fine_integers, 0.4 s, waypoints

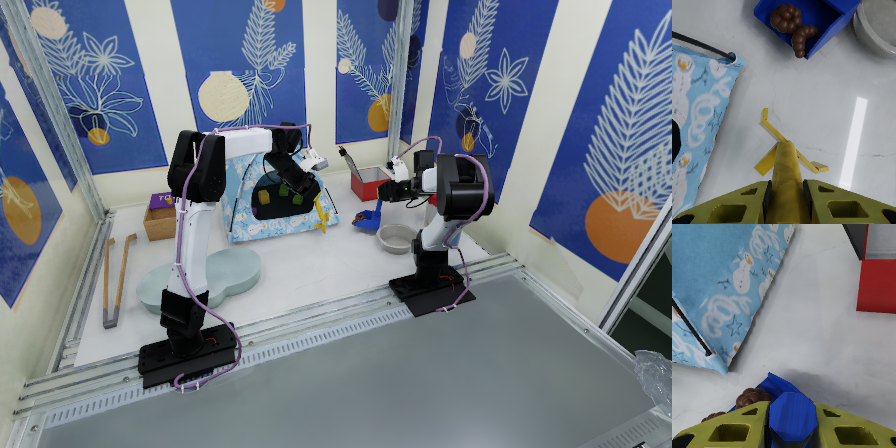R 303 -313 135, 83 31 -47, 25 -95 -20, 16. L 302 -86 164, 3 -58 -81, -95 -27 16, 14. Camera -586 180 670, 78 -30 -55, -35 -94 0
30345,-31278,13466,-24549,-1666,-14201,1568,30233,-8600,16412,21190,-15208,5194,1425

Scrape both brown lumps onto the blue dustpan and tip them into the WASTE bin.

38658,-39713,20568,-23694,-2646,-16604,0,31463,-13506,12567,21381,-15399,4685,0
